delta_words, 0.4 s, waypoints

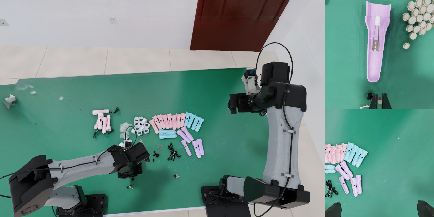R 300 585 375, -4 89 45, 100 2 5, 92. L -129 861 193, 9 99 5, 98 -10 16, 6. Camera 900, 0 85 52, 100 0 0

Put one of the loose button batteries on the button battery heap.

R right 0 L right 30 up 13 away 44 tipaway 3 cw 23 tipleft 1 close 4
